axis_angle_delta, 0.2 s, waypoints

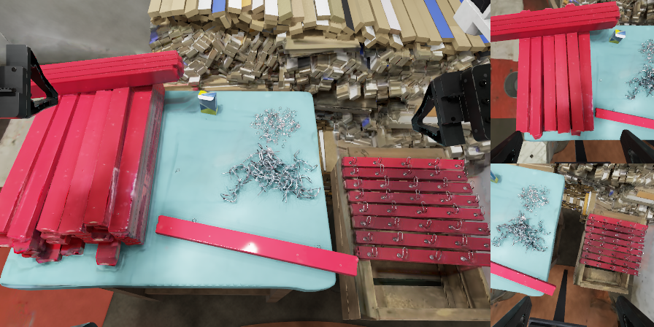R 268 -235 299, 43 5 -90, 17 -99 2, 84. L 273 272 324, 48 1 -88, 1 -100 0, 95. Camera 56 5 569, 48 1 -88, 1 -100 0

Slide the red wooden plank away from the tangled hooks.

right position: -2.3 5.5 -4.0; rotation: -0.29 0.23 0.93 18.9; gripper: 7.3
